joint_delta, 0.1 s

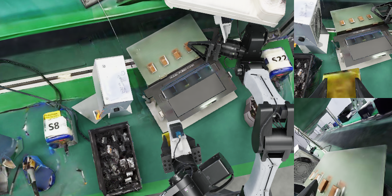R joints -11 129 85 19 -68 16, 549 -175 149, 51 84 -16, 60 -48 -64, 93. L joints -66 90 82 -62 -45 -61, 245 -31 244, 74 6 -66, 7 -100 -1, 44. Camera 186 55 1177, 19 -4 -98, -19 -98 0

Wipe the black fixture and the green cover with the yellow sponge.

R497470505448474410501 L500500500500500500496
